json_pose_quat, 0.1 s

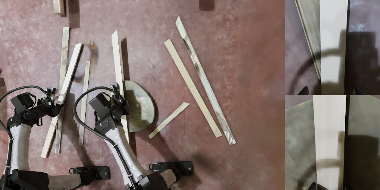R 370 -21 86, 23 1 -97, -3 -100 -2, 31. L 405 337 45, 20 -7 -98, -46 -89 -3, 50. Camera 422 -251 903, -3 15 -99, -13 -98 -14
{"right": {"position": [0.370, -0.021, 0.086], "rotation": [0.008, -0.993, 0.017, -0.114], "gripper": 0.031}, "left": {"position": [0.405, 0.337, 0.045], "rotation": [0.009, 0.965, -0.237, 0.108], "gripper": 0.050}}

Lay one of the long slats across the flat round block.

{"right": {"position": [0.370, -0.021, 0.075], "rotation": [-0.001, -0.995, 0.017, -0.100], "gripper": 0.015}, "left": {"position": [0.405, 0.335, 0.029], "rotation": [0.023, 0.967, -0.236, 0.096], "gripper": 0.049}}
